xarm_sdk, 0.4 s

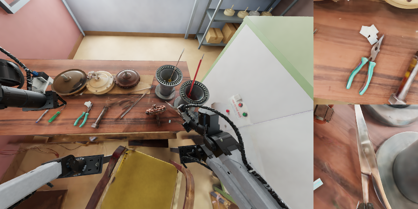R 202 -246 64, 64 27 -72, 56 -81 19, 4. L 273 349 182, 32 3 -95, 9 -100 0, 29. Camera 53 -57 588, 41 -8 -91, -9 -99 5
right.set_servo_cartesian([202.4, -245.6, 64.1, 165.5, -41.7, 44.3])
right.set_gripper_position(35)
left.set_servo_cartesian([272.8, 349.2, 182.0, -179.9, -18.7, 5.3])
left.set_gripper_position(264)

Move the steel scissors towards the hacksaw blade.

right.set_servo_cartesian([200.2, -246.6, 68.4, 167.6, -41.5, 39.2])
right.set_gripper_position(0)
left.set_servo_cartesian([272.9, 349.2, 182.2, -179.9, -18.7, 5.3])
left.set_gripper_position(271)
